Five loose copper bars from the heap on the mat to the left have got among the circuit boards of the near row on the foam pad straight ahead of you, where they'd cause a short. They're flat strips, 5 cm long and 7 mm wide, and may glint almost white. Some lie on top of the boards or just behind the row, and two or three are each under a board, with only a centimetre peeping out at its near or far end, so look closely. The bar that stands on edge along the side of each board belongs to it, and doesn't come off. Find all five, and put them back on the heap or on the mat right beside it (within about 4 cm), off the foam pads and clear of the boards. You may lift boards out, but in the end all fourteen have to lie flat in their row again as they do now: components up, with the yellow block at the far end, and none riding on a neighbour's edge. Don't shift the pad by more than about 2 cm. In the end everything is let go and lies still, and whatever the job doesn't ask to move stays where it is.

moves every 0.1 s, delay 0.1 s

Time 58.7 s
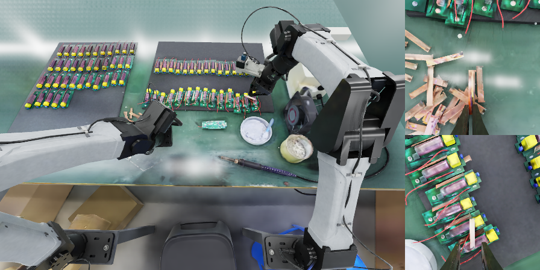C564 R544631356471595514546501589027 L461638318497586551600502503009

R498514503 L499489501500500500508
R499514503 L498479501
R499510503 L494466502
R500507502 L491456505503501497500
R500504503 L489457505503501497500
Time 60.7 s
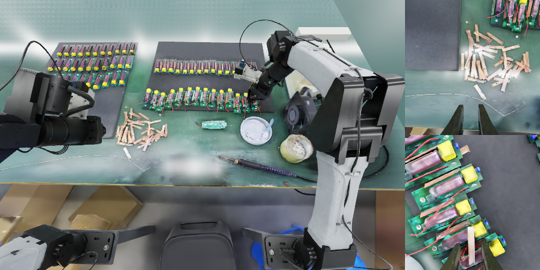C564 R544638357470594515546501589027 L425608306499589545600500502019

L477490494499505500500
L482489497500506500500
L484489498499505500500
L484488500500504499500
L487486503501504499500
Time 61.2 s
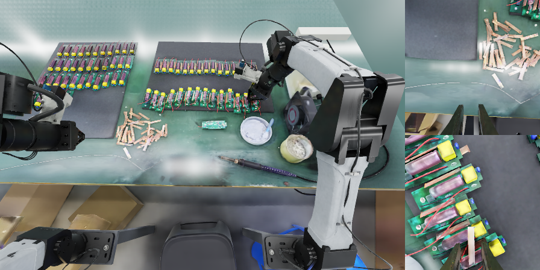C564 R544638357470594515546501589027 L413605301498591541600501501019

L490487503501504499500
L492489503501504500500
L493490503502503500500
L492490503502503500500
L492490504
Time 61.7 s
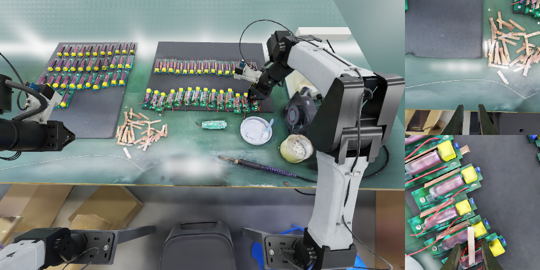C564 R544638357470594515546501589027 L409603299499592540600501499019

L492490504
L495492504
L497493505
L499493505
L499494505
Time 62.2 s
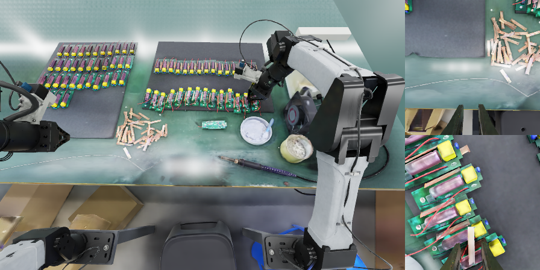C564 R544638357470594515546501589027 L407602299500591541600501498019

L498494506
L498494506
L499496505
L500499503
L500501502
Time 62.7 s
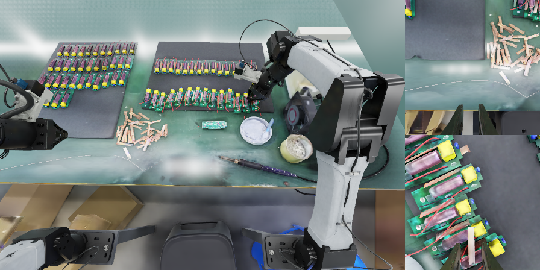C564 R544638357470594515546501589027 L407600300500591542600501497019

L500502501
hold
hold
hold
R500500500500500500480
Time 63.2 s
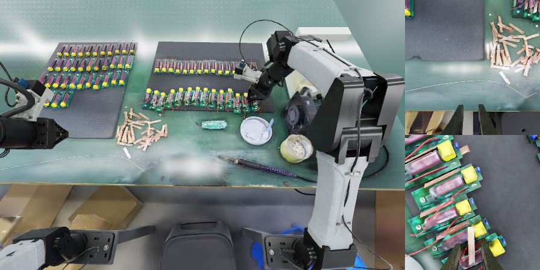C564 R544638357470594515546501589027 L407600300501591542600501497019

R500501500500500500480
R500500500500500500491
hold
hold
hold
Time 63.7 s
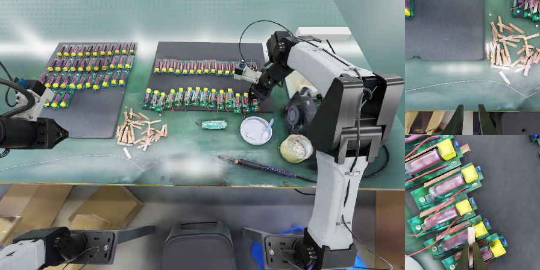C564 R544638356471595514546501589006 L407600300501591542600501497019

R501491500501500501507
R501483501503500501500
R501474501505500501500
R501465501506500501500
R501465500506500501500
R501466501506500501500
R501466502506500501500
R500466502506500501500
R500466502507500501500
R501466503507500502500
R501467503507500501500
R499475502505499501500
R499486501
R499497501
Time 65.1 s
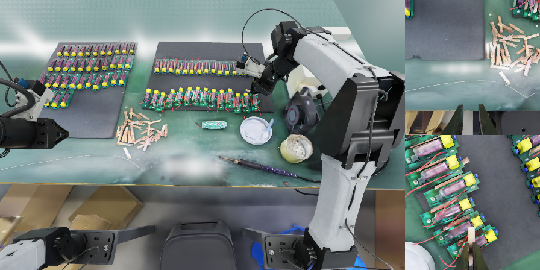C564 R544630356470594519546497589006 L407600300501591542600501497019

hold
R499500502
R499500502
R499500502
hold
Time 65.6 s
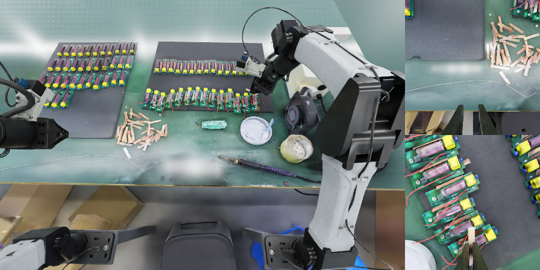C564 R544629356470594519546497589006 L407600300501591542600501497019

R499502500
R500503500
R500504499
R500504500
R500504500
R500504500
R500503500
R500503500
R500503500
R500503500
R491497496
R483492492
R472490487
R461489481
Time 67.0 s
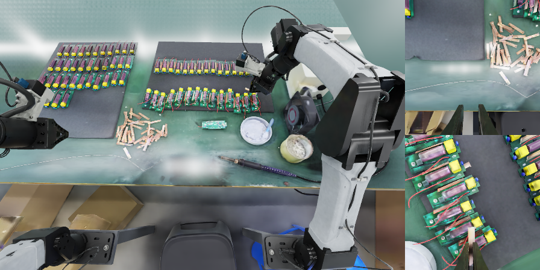C564 R542629356469593519545497589006 L407600300501591542600501497019

R460487479
R462483480502503499500
R465481482503504499500
R465483480502504499500
R463485479502504498500
